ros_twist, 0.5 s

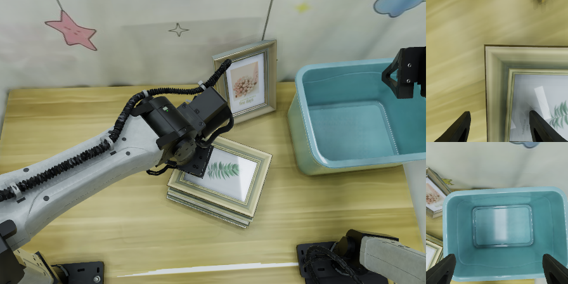R 278 -356 308, 47 -1 -88, -2 -100 1, 94. L 230 24 84, 12 -5 -99, -40 -92 0, 64. Camera 52 0 708, 32 -6 -95, -8 -100 4

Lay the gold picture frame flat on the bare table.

right_twist: {linear: {x: 0.000, y: 0.000, z: 0.000}, angular: {x: 0.00, y: 0.00, z: 0.00}}
right_gripper: {position: 0.094}
left_twist: {linear: {x: 0.004, y: -0.008, z: 0.019}, angular: {x: -0.02, y: -0.01, z: 0.02}}
left_gripper: {position: 0.059}
